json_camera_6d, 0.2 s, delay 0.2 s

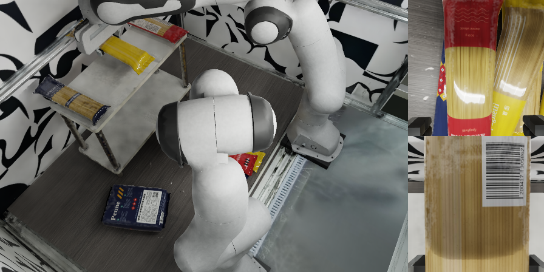R -305 -293 1080, 3 56 83, 52 -71 46, 67. L 53 16 1237, 20 54 82, 35 -82 46, 78. Camera 1177, -2 -53 -84
{"right": {"position": [-0.305, -0.293, 1.080], "rotation": [-0.852, -0.420, 0.314, 0.523, -0.715, 0.464], "gripper": 0.067}, "left": {"position": [0.053, 0.016, 1.237], "rotation": [-0.914, -0.193, 0.356, 0.350, -0.818, 0.456], "gripper": 0.078}}

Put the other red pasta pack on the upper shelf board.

{"right": {"position": [-0.303, -0.291, 1.081], "rotation": [-0.851, -0.420, 0.315, 0.524, -0.714, 0.464], "gripper": 0.060}, "left": {"position": [0.055, 0.014, 1.242], "rotation": [-0.916, -0.192, 0.353, 0.345, -0.825, 0.447], "gripper": 0.078}}
